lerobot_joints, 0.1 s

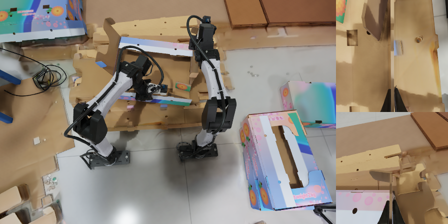R joints -2 95 87 -24 3 8, 502 -251 289, 85 -7 -52, -14 -98 -10, 3. L joints -33 98 87 -72 19 65, 255 -2 174, -7 -35 -94, -99 16 1, 3. Camera -151 -29 1017, 36 -6 -93, -8 -100 3
{"right_j1.pos": -1.5, "right_j2.pos": 95.3, "right_j3.pos": 87.0, "right_j4.pos": -23.5, "right_j5.pos": 3.1, "right_j6.pos": 8.5, "right_grip.pos": 3, "left_j1.pos": -33.2, "left_j2.pos": 97.6, "left_j3.pos": 87.2, "left_j4.pos": -71.8, "left_j5.pos": 19.5, "left_j6.pos": 64.9, "left_grip.pos": 3}

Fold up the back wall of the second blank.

{"right_j1.pos": -1.0, "right_j2.pos": 95.6, "right_j3.pos": 86.7, "right_j4.pos": -23.4, "right_j5.pos": 6.4, "right_j6.pos": 4.1, "right_grip.pos": 0, "left_j1.pos": -31.5, "left_j2.pos": 101.6, "left_j3.pos": 95.9, "left_j4.pos": -77.4, "left_j5.pos": 22.8, "left_j6.pos": 65.8, "left_grip.pos": 0}
